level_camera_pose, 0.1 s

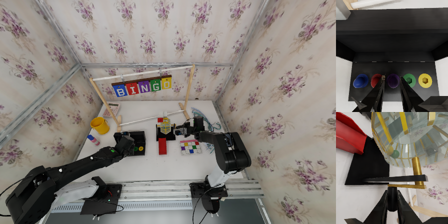R 81 710 439, -73 50 48, -6 -73 68, 18. L -268 746 301, -6 83 56, 100 3 7, 32. Camera 791, 1 77 64, 100 -1 0
R520678360427550548494427568018 L433686325494583556600503507032

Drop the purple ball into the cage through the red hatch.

R520678359428550547494427569013 L433689324496584555600501506031
